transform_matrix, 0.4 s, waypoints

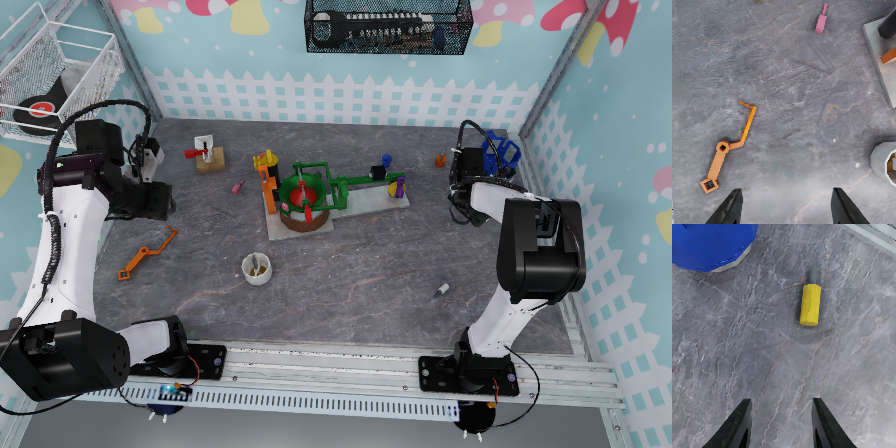R 394 -364 63, 45 -41 -79, -77 -63 -10, 37. L 246 340 218, 46 -1 -89, -6 -100 -2, 53. Camera -198 -32 845, 56 2 -83, 5 -100 1
right matrix: 0.462 -0.767 0.445 0.394 -0.655 -0.634 -0.412 -0.364 0.598 -0.101 -0.795 0.063; gripper: 0.037
left matrix: 0.885 -0.057 0.462 0.246 -0.059 -0.998 -0.011 0.340 0.462 -0.018 -0.887 0.218; gripper: 0.053

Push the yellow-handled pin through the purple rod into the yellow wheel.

right matrix: 0.394 -0.839 0.374 0.401 -0.599 -0.544 -0.588 -0.396 0.697 0.008 -0.717 0.064
left matrix: 0.866 -0.128 0.484 0.237 -0.111 -0.992 -0.064 0.336 0.488 0.002 -0.873 0.228; gripper: 0.054
